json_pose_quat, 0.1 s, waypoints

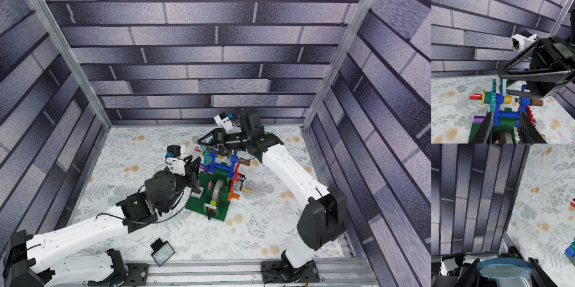R 347 -5 329, 13 94 -32, 24 -34 -91, 55. L 280 29 330, 89 -42 -15, -38 -89 23, 32. Camera -115 -36 903, 63 -1 -78, -2 -100 0
{"right": {"position": [0.347, -0.005, 0.329], "rotation": [0.571, -0.810, -0.059, -0.122], "gripper": 0.055}, "left": {"position": [0.280, 0.029, 0.330], "rotation": [0.217, 0.754, -0.077, 0.615], "gripper": 0.032}}

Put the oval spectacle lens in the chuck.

{"right": {"position": [0.346, -0.006, 0.330], "rotation": [0.571, -0.809, -0.061, -0.126], "gripper": 0.013}, "left": {"position": [0.280, 0.029, 0.331], "rotation": [0.217, 0.756, -0.073, 0.613], "gripper": 0.031}}
